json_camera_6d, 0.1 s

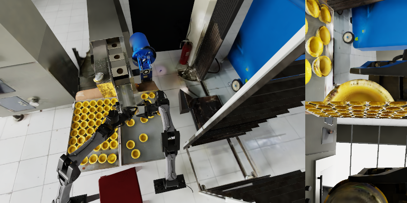R -102 64 954, -94 19 27, 5 89 -45, 76. L -125 61 944, 68 -44 58, 35 -50 -79, 60. Camera 1062, 0 -50 -87
{"right": {"position": [-0.102, 0.064, 0.954], "rotation": [0.328, 0.408, 0.852, 0.046, 0.894, -0.445], "gripper": 0.076}, "left": {"position": [-0.125, 0.061, 0.944], "rotation": [-0.640, -0.746, 0.186, 0.353, -0.500, -0.791], "gripper": 0.060}}

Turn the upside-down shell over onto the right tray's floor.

{"right": {"position": [-0.090, 0.065, 0.956], "rotation": [0.330, 0.412, 0.850, 0.027, 0.895, -0.444], "gripper": 0.076}, "left": {"position": [-0.125, 0.060, 0.942], "rotation": [-0.639, -0.746, 0.185, 0.350, -0.497, -0.794], "gripper": 0.058}}
